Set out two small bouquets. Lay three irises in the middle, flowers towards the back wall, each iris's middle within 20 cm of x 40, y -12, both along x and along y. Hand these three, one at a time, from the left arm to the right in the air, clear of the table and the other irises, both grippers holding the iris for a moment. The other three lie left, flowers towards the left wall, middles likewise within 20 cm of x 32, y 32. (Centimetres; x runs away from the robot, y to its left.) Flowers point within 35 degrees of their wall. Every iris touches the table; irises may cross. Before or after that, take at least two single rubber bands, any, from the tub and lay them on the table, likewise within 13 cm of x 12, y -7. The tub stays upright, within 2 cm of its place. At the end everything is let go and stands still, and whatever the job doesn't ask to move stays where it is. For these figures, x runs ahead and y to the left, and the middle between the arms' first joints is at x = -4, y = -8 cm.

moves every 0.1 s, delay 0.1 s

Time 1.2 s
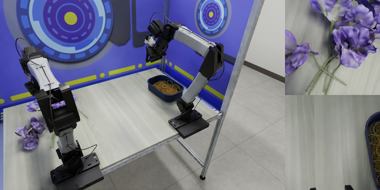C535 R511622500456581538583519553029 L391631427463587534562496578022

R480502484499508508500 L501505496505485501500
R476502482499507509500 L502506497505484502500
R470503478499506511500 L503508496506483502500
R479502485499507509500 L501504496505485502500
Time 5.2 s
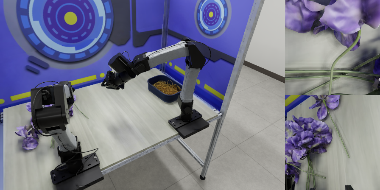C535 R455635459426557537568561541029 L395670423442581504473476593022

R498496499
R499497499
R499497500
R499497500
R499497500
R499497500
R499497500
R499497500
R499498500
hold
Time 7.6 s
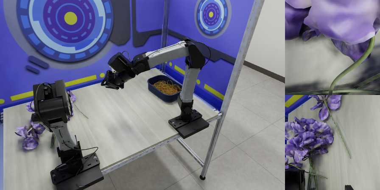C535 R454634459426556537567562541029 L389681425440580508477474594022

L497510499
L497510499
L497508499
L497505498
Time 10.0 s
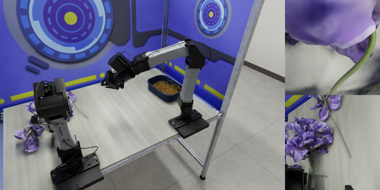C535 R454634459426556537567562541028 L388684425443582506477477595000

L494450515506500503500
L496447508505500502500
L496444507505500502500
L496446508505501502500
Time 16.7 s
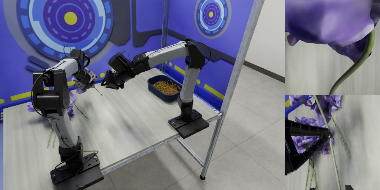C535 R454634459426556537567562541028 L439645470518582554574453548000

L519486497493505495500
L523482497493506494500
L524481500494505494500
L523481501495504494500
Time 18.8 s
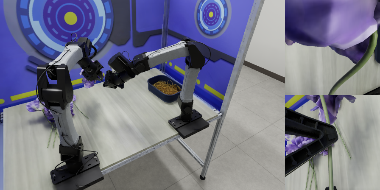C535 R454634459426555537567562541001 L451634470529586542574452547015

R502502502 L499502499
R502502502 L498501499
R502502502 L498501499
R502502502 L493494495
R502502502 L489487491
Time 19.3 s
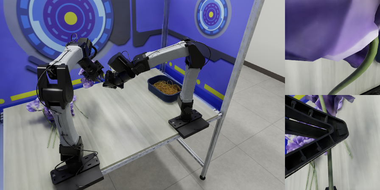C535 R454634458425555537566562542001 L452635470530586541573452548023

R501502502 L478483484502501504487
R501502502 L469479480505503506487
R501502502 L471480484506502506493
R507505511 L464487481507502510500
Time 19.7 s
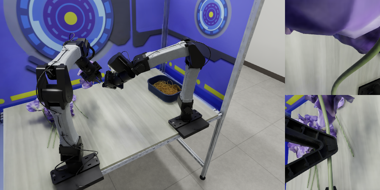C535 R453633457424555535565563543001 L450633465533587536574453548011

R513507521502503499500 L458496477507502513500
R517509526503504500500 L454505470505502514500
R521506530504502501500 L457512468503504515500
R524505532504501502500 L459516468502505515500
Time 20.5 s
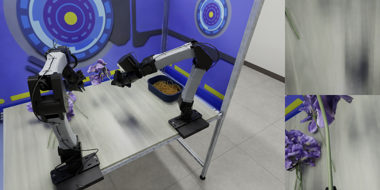C535 R462639471425552542567561544001 L431638449520590538582464544011

R527513532503498500500 L461517470503505515500
R521509523503497500500 L468512476503505513500
R520509521503496500500 L469512475502505513500
R521511523503496500500 L467515474502506514500
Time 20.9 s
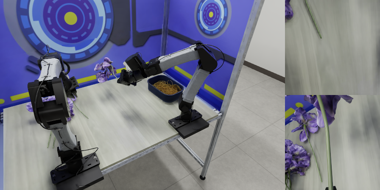C535 R469642481426550545567559545001 L422643442513591539586470541011

R526514528503496500500 L463519469501505515500
R519511519502496500500 L471514475501505513500
R517513515502495500500 L471514474501506513500
R516517516503495500500 L468515472501506514500
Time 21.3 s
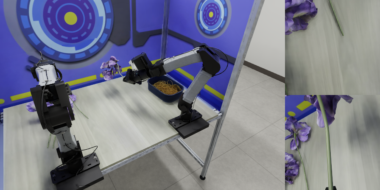C535 R476645491426547547567558547001 L413648435507592539589477539011

R520522520503495500500 L465518467500506515500
R515518513502495499500 L474514474500507513500
R513523509502495499500 L474515474500507513500
R511528509503495501500 L471516472500507513500
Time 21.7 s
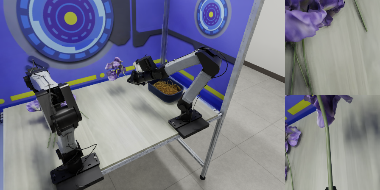C535 R481651499426545549567556549001 L404652427500592540592485536011

R514537511503496500500 L469518469499506513500
R513549508501496497500 L474516473499507512500
R511552504501496496500 L479514477500508511500
R510550502500496496500 L484511480500507510500
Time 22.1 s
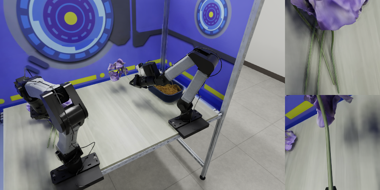C535 R484659504423539551564556553001 L395658420492592539594494535011

R509547500499496496500 L491507486500506507500
R507541499498497497500 L496503491500505505500
R506535497497497497500 L499501494501503504500
R506530497497497497500 L499501495501502503500
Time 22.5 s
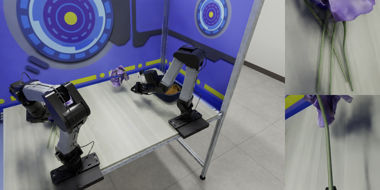C535 R485672505423539551564554555001 L392660417489591539595498530011

R505523497498498498500 L499502495501501503500
R505520497498498499500 L499502495
R505518496497498499500 L499502494
R505517496497498498500 L499501494
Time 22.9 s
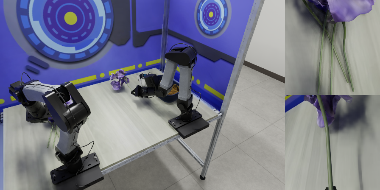C535 R486678506423539551564554555001 L391660417489591540596498529011

R504516496497498498500 L499501494
R504515497498498499500 L499501494
R504515496498498499500 L500501494
R505514496497498498500 L500501494
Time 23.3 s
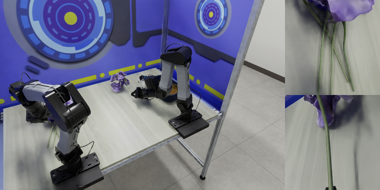C535 R486681506423539551564554555001 L391660417489591540596498529011

R505510496497499498500 L500501494
R505509496497499498500 L500502495
R505509496497499498500 L500502494
R505509496497499498500 L499501496
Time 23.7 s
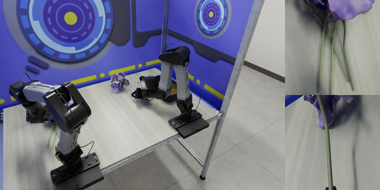C535 R486681506423539551564554556001 L392660416489591540596499529011

R505509496497498499500 L499501496
R505509496497498499500 L499501497
R504508496497499498500 L499501497
R504508496497499498500 L499501497
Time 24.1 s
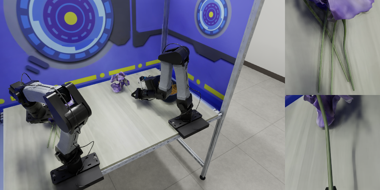C535 R486682506423538551563554556001 L392660416489591540596499529011

R504507496497499498500 L499501497
R504507496497499498500 L499501497
R504507496497499498500 L499501497
R504507496497499498500 L499501498
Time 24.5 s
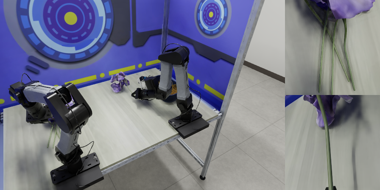C535 R486682506423538551563554556001 L392660416488591540596500529011

R504507496497499498500
R504507496497499498500
R504507496497499498500
R503506496
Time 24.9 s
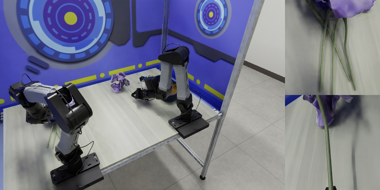C535 R486682506423539550563554556001 L391660415488591540596500529011

R503505497
R503504497
R503504497
R503504497
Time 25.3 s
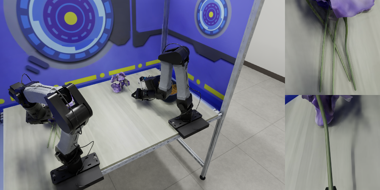C535 R486682506423540550563554555001 L391660415488591540596500529011

R503504497
R503504497
R502503498
R502503498
R502502498
R502502498499499500527 L500509503499501500504
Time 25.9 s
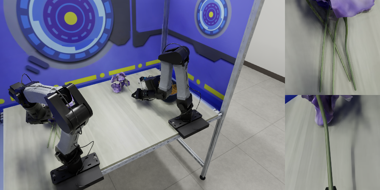C535 R486683505423540550563554555001 L391660415488591540596500529011

R502502498499500500527 L501518506
R499498500500500501517 L502531508
R497495503 L504540510498501498500
R496494503 L506533507497500496500
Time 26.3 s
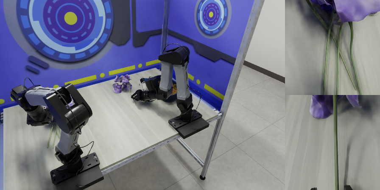C535 R488685504424544548565553554027 L390666418485589542596503528014

R500482500502500503500 L506534505496500496500
R503471497502500503500 L503537508498500498500
R500468500504501506500 L505531505497500497500
R494459496504501507500 L507526501496499495500
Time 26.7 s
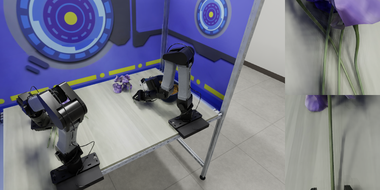C535 R490684502425547547566553553027 L389676420485589543596503527014

R493460488501501504500 L503520503497499497500
R490454489502501506500 L503519503498499498500
R480448491503502509500 L506514501497500497500
R474451489502503507500 L505508500497500497500
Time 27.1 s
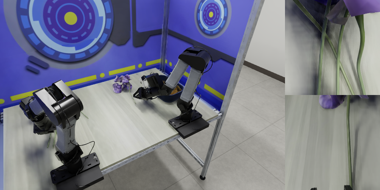C535 R491677496425550543566553554027 L390682421486590542596502528014

R469447485501504508500 L504505501498500498500
R475453495503506509500 L503504501
R475454495502507509500 L503504501
R474456491500506507500 L503504501
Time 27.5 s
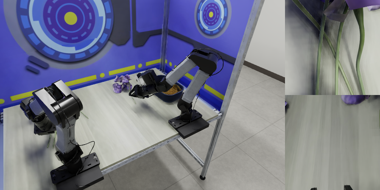C535 R485670489425552541566553554027 L390683421487590542596502528014

R468450484499505508500 L503504501
R471451491501506510500 L504504501
R472452490500506510500 L503504501
R472455487499506508500 L503504501
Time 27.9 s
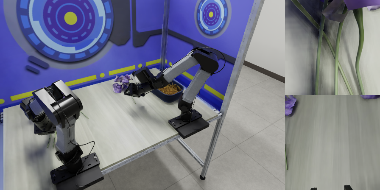C535 R479663483426554539566554552027 L390683421487590541596501528014

R468452482498506508500 L503504501
R472458488499506508500 L503503501
R473460487498506508500 L502503500
R473461484498506506500 L502503500
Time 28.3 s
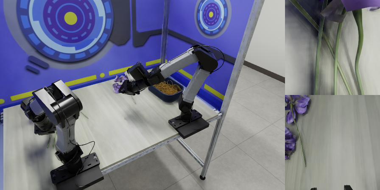C535 R472655476426555538567555550027 L390683421487590541596501528014

R468456479497505507500 L502503500
R472459485498505508500 L502503500
R474461486498506508500 L502503500
R476464486498505507500 L502503500
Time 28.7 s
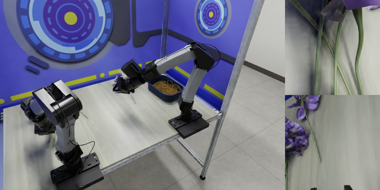C535 R466648469427557536568556547027 L390683421487590541596501528014

R474464484498505507500 L502502501
R477465487498505507500
R480469491499505507500
R483471493499504507500
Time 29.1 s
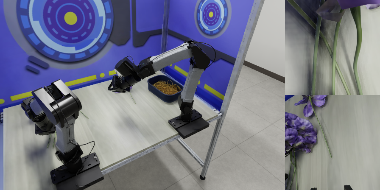C535 R461643463427559535568557545027 L391683421488591540596501528014

R484473493500504507500
R485475493500503507500
R486476494500503507500
R487477495500503506500
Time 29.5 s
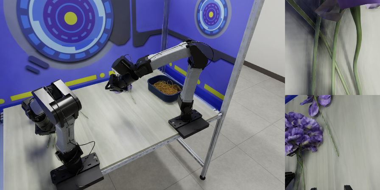C535 R458641461427559535568558544027 L391684421488591540596501528014

R487476495500503506500
R486475494500503506500
R488477496501503506500
R489479497501503507500
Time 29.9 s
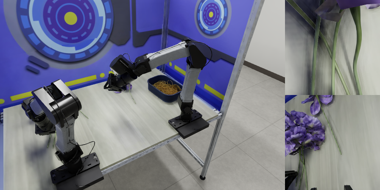C535 R457639459428560534569559543027 L391684421488591540596501528014

R491481499501503506500
R491482499501503506500
R491482499501503506500
R491482499502503506500
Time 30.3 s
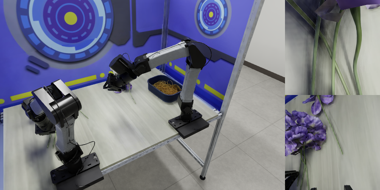C535 R456639459428560534569559542027 L391684421488591540596501528014

R491481499502503506500
R491481499502503506500
R492481500501503506500
R492481500501503506500
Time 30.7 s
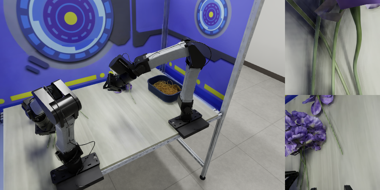C535 R456639459428560535569559542027 L391684421488591540596501528014

R492481500501502506500
R491481500501502507500
R491481500501502507500
R492481500501502506500
R492481500501502506500
R491481500501502507500
R491481499501502507500
R491481499501502506500
R491481499501502506500
R491481500501502507500
R491481500501502507500
R492481500501502506500
R492482500501502506500
R491481500501502506500
R491481499501502506500
R491481499501502507500
R491481500501502507500 L501504500500502500500
R492482500501502506500 L502507501500503500500
R492482500501502506500 L503509501500504499500
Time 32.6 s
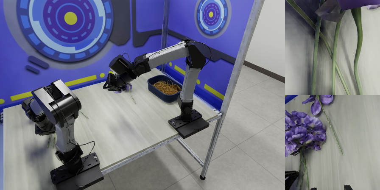C535 R456639459428560535569559542027 L391684421488591540596501528014

R492482499501502506500 L503508501500504499500
R492482500501502506500 L503508501501504500500
R492481500501502506500 L503508502501503500500
R491481500501502506500 L504508501501503499500
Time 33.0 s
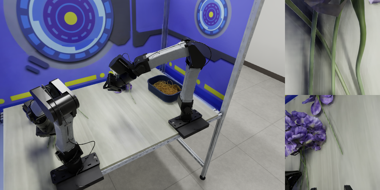C535 R456639459428560535569559542027 L391687421488591540597501526014

R491481500501502506500 L503505502501503499500
R492482499501502506500 L503501502
R492482499501502506500 L502499502
R492482500501502506500 L502499502
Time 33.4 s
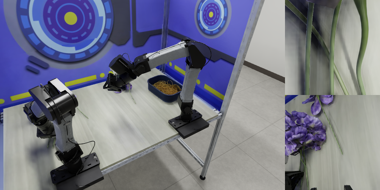C535 R456639459428560535569559542027 L391689421489591540597501525014

R492482500501502506500 L502499502
R492481500501502506500 L502499502
R492482500501502506500 L502499502
R491482499501502506500 L502499502
R492482499501502506500 L502499502
R492482500501502506500
R492481500501502506500
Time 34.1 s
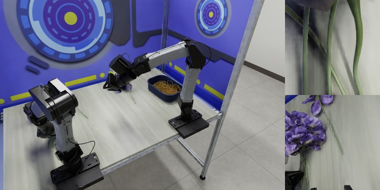C535 R456639459428560535569559542027 L392689421490591541597500523014

R492482500501502506500
R492482500501502506500
R492482500501502506500
R492482500501502506500
R492482500501502506500
R493484500501502506500
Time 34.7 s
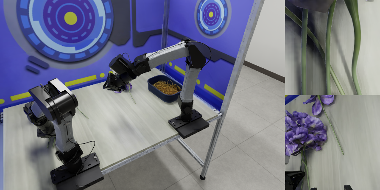C535 R456638459427559535569559542027 L392689422490591541597500523014

R494489499501502504500
R497495499
R498496500
R499498500
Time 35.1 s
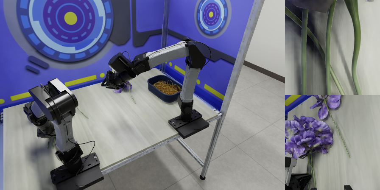C535 R454635459426556536567562542027 L392689422490591541597500523014

R499498500
R499498500
R499498500
R499498500
R499498499 L499502499500499500500
L498505497499498501500
L497507496498497501500
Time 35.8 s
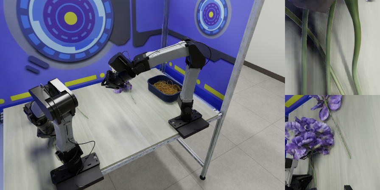C535 R454634459426556537567562541027 L392689422490590541597501523014

L497506496498497500500
L497505496498497500500
L498504496498497500500
L498503496498497500500
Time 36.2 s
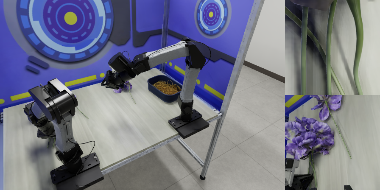C535 R454634459426556537567562541027 L392690422489590542597501523014

L497503496498497500500
L497502497498497500500
L497502497498497500500
L497502497498497500500
L497502497498497500500
L497502497498497500500
L497502497498497500500
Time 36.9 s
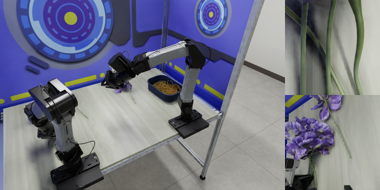C535 R454634459426556537567562541027 L392691421489590541597501524014

L498501498
L498500499
L498500499
L498500499
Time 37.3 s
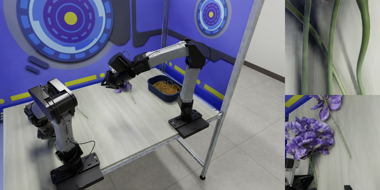C535 R454634459426556537567562541027 L391691421489591540597501525014

L498500499
L498500499
L498500499
L498500499
hold
L499500500500500500486
L499500500500500500486
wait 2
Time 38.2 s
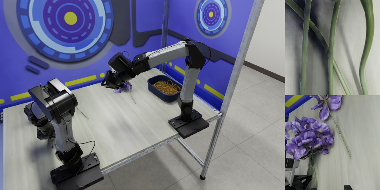C535 R454634459426556537567562541027 L391691421487591539597502526002

hold
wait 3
L495487506502501502499
L489474511503501503499
L483464516505501506499
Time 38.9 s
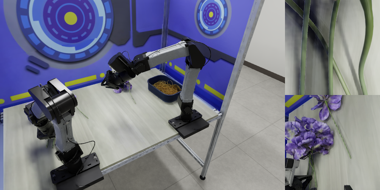C535 R454634459426556537567562541027 L391690420489592538597501526002

L484457515506501506499
L489454510505501505499
L494449506504501503499
L496445506505501503499
